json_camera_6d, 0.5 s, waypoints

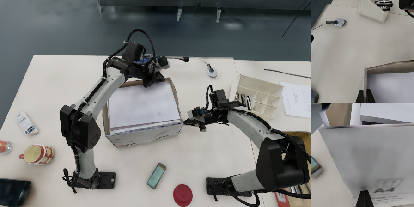R 128 91 715, -92 27 28, -14 -90 41, 0. L 33 -113 724, 80 15 58, 14 89 -43, 4. Camera 835, 0 -38 -92
{"right": {"position": [0.128, 0.091, 0.715], "rotation": [-0.360, -0.338, -0.869, -0.136, -0.903, 0.407], "gripper": 0.000}, "left": {"position": [0.033, -0.113, 0.724], "rotation": [0.581, -0.424, -0.695, 0.139, 0.893, -0.428], "gripper": 0.004}}

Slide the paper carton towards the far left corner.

{"right": {"position": [0.103, 0.114, 0.694], "rotation": [-0.299, -0.364, -0.882, -0.209, -0.877, 0.433], "gripper": 0.000}, "left": {"position": [0.016, -0.126, 0.717], "rotation": [0.568, -0.433, -0.699, 0.185, 0.896, -0.405], "gripper": 0.000}}
